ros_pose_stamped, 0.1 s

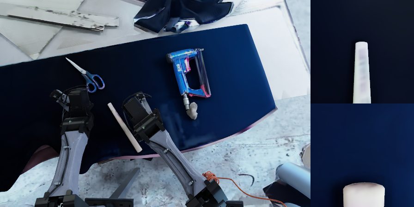R 377 60 103, 21 4 -98, 34 -94 3, 55. L 431 364 111, 36 54 -76, 82 -58 -1, 49. Camera 304 3 931, 16 4 -99, 1 -100 -3
right_pose: {position: {x: 0.3767, y: 0.0595, z: 0.1027}, orientation: {x: -0.979, y: -0.171, z: -0.110, w: 0.002}}
right_gripper: {position: 0.0549}
left_pose: {position: {x: 0.4310, y: 0.3635, z: 0.1115}, orientation: {x: -0.834, y: -0.430, z: -0.304, w: 0.165}}
left_gripper: {position: 0.0492}

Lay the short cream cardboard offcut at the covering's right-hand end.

right_pose: {position: {x: 0.3747, y: 0.0581, z: 0.0995}, orientation: {x: -0.978, y: -0.171, z: -0.115, w: 0.000}}
right_gripper: {position: 0.0541}
left_pose: {position: {x: 0.4289, y: 0.3621, z: 0.0965}, orientation: {x: -0.833, y: -0.434, z: -0.301, w: 0.167}}
left_gripper: {position: 0.0491}
